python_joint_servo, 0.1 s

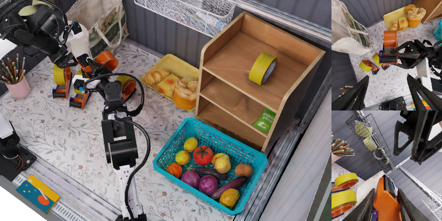R joints 45 121 73 65 -29 -49, 352 161 266, 26 93 27, 46 -37 81, 46. L joints -23 90 119 -87 -4 3, 311 187 341, 53 -12 -84, -38 -92 -11, 77. Camera -249 -593 1248, 49 33 -81, 55 -83 -1
right.servo_j([0.782, 2.105, 1.276, 1.131, -0.510, -0.855])
right.gripper.move(0.046)
left.servo_j([-0.398, 1.565, 2.069, -1.517, -0.073, 0.060])
left.gripper.move(0.077)

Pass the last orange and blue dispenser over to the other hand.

right.gripper.move(0.005)
left.servo_j([-0.407, 1.569, 2.065, -1.526, -0.069, 0.061])
left.gripper.move(0.076)
